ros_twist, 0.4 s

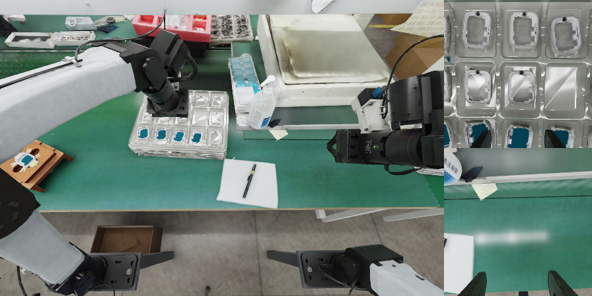R 260 -297 184, 48 -2 -88, -4 -100 0, 58. L 405 126 135, 35 -1 -94, -4 -100 0, 49. Camera 57 -4 565, 47 -1 -88, -1 -100 0

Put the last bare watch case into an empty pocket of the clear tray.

right_twist: {linear: {x: 0.000, y: 0.000, z: 0.000}, angular: {x: 0.00, y: 0.00, z: 0.00}}
right_gripper: {position: 0.058}
left_twist: {linear: {x: -0.112, y: -0.011, z: 0.015}, angular: {x: 0.00, y: -0.13, z: -0.03}}
left_gripper: {position: 0.058}
